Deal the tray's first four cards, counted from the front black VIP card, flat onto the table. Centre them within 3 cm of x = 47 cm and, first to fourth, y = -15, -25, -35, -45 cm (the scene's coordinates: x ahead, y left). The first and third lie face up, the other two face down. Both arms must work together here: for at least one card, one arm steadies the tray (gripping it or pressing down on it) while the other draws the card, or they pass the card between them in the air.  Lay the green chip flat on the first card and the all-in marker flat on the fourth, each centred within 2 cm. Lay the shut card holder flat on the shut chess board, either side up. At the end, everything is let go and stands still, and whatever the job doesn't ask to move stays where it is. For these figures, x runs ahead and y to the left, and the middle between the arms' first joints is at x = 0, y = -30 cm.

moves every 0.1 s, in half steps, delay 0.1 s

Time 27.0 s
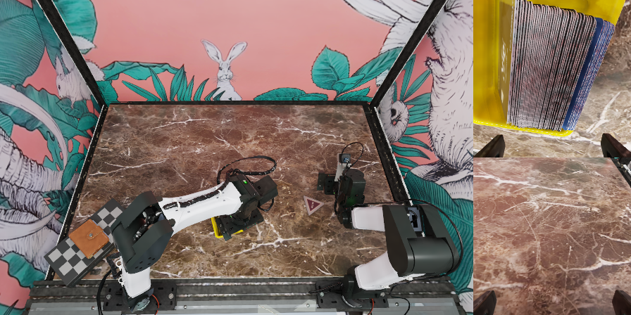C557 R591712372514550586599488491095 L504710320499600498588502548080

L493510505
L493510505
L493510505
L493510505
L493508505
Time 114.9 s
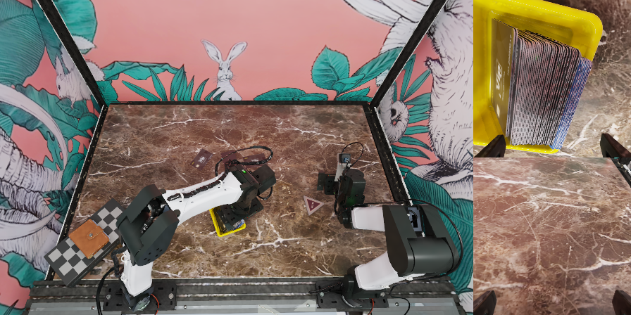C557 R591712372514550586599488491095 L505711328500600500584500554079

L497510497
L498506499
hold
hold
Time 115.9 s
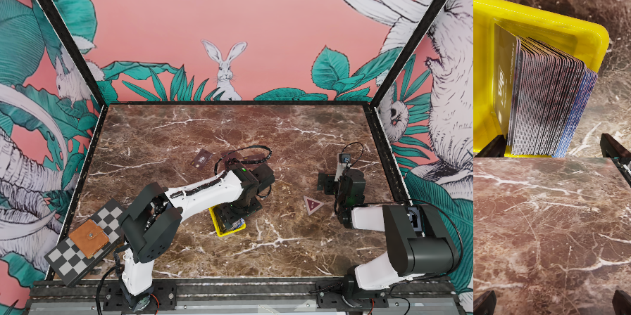C557 R591712372514550586599488491095 L504712329498600498584503555079

L503498503
L503498503
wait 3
L503500500
L504502498501502498500
L507502495
L509502492
L509502489
L509502489
L510502485
L511502483
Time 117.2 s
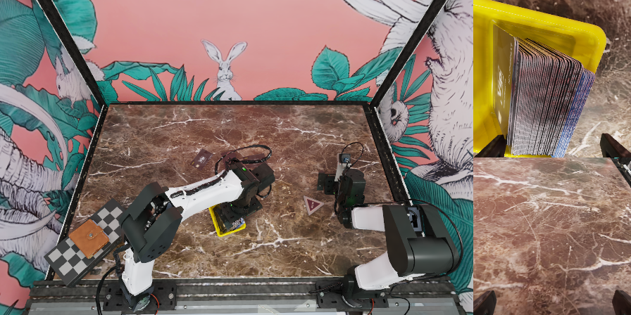C557 R591712372514550586599488491095 L504712329498600498584502554079

L512502476500510500500
L510502472500516500500
L509502473500516500500
L507502475500516500500
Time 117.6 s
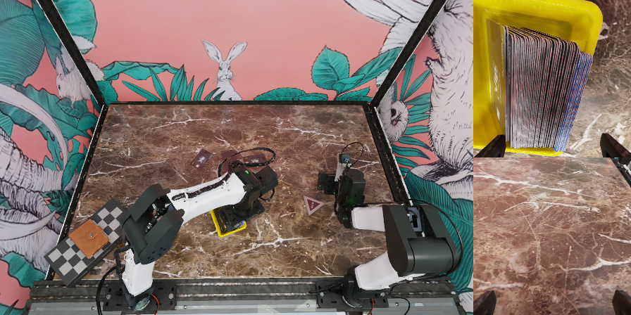C557 R591712372514550586599488491095 L506712327498600499587502550079

L506502477500516500500
L504502475500516500500
L504502475500516500500
L501502483500510500500
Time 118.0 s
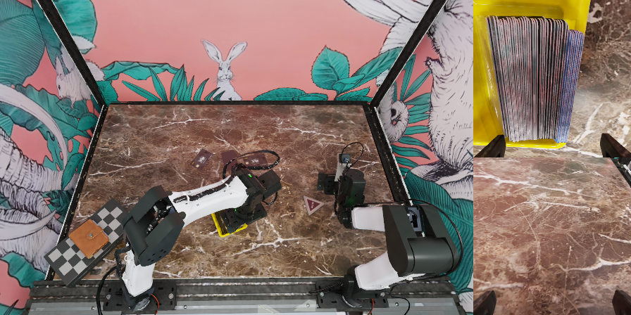C557 R591712372514550586599488491095 L508712325498600499590502544079

L499502492
L497502495
L497502495
L498502493
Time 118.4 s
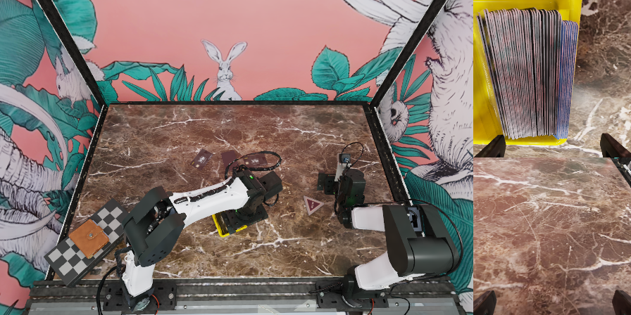C557 R591712372514550586599488491095 L508712324498600499591502541079

L498502493
L498502493
L497502495
L498500496
L500496497
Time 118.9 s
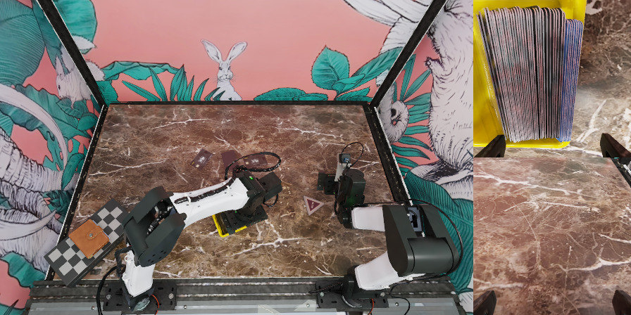C557 R591712372514550586599488491095 L508713324498600498591503541079

L501494498
L501494498
L501494498
L501494498
L500496500
hold
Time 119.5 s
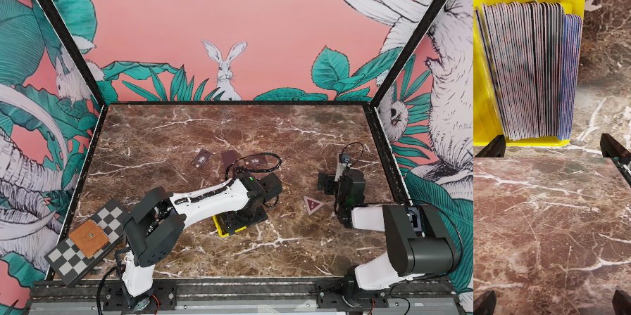C557 R591712372514550586599488491095 L508713323498600499591502540079

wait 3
L503500497500496500500
L507500495500494500500
L505498497500492500500
L504498501500490500500
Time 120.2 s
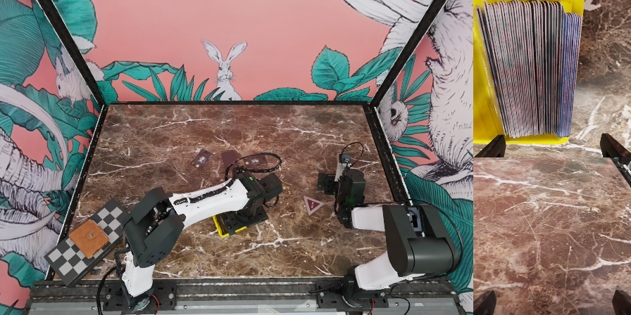C557 R591712372514550586599488491095 L508712323498600499591502541079

L502500504500492500500
L502498507500494500500
L502498507
L503498505
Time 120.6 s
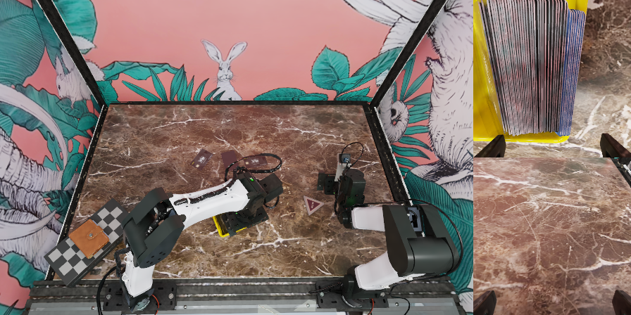C557 R591712372514550586599488491095 L508712323498600499590502543079

L505498504
L505498504
L505498504
L503500503
hold
L498504499
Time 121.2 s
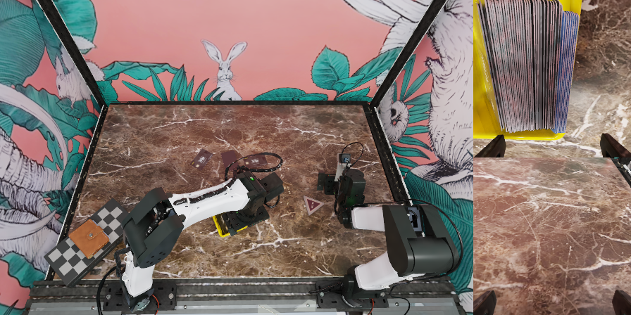C557 R591712372514550586599488491095 L509712323499600499590501544079

L498504499
L500504500
L500506500
L500506500
L498506499
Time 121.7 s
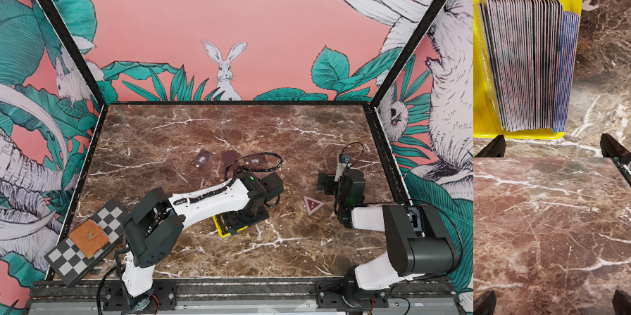C557 R591712372514550586599488491095 L509711323499600499590501544079

L500504500
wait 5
L499500502
L496500505
L496500505500506500500
L495500506500512500500
L495500506500516500500
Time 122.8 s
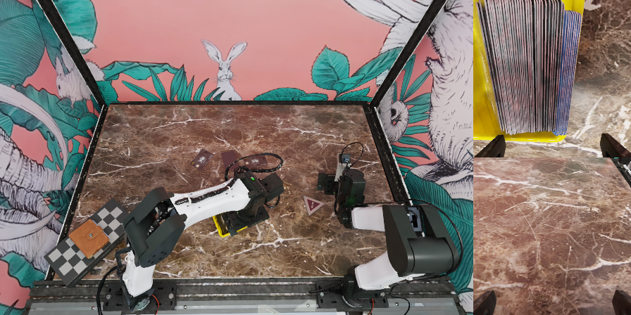C557 R591712372514550586599488491095 L509712323498600499590502543079

L494500508500518500500
L494500508500518500500
L494500508500518500500
L495500509500518500500
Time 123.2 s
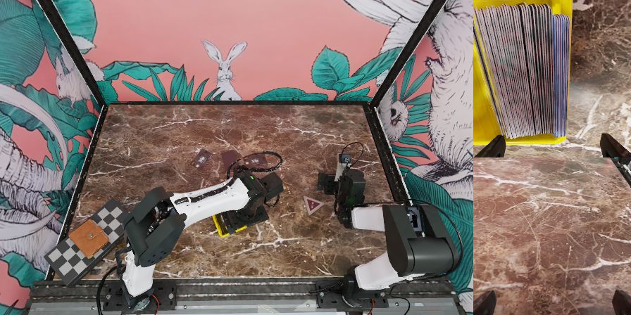C557 R591712372514550586599488491095 L509712324498600499593502537079

L494500511500518500500
L495500509500514500500
L497500507500510500500
L498500506500506500500
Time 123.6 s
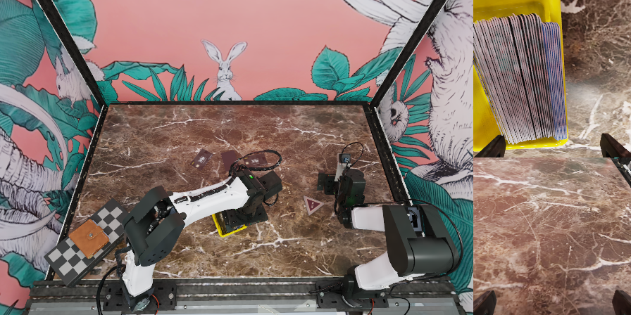C557 R591712372514550586599488491095 L508712325498600499595502530079

L496500505
L498498506
L497500503
L499500502
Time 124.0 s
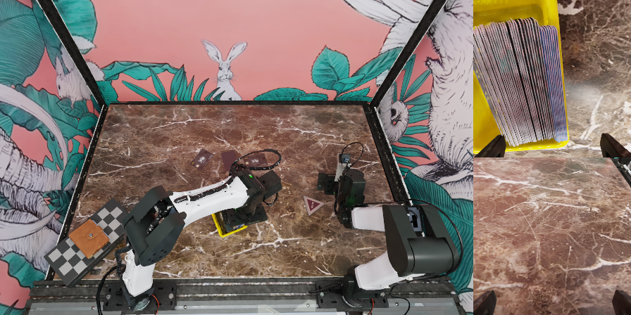C557 R591712372514550586599488491095 L508712325498600499596502528079

hold
hold
L495484493
L491468485
L475460503499498502500
